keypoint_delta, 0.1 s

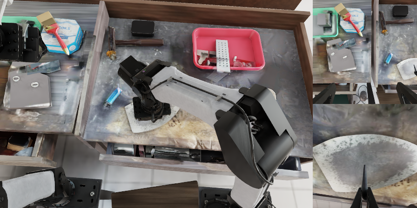R -7 659 243, -2 100 1, 99 2 14, 9. L -288 397 301, 2 88 48, 100 0 -6, 95. Camera 705, 1 92 40, 100 -1 0

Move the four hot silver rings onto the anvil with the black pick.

R535444503513501503495500500
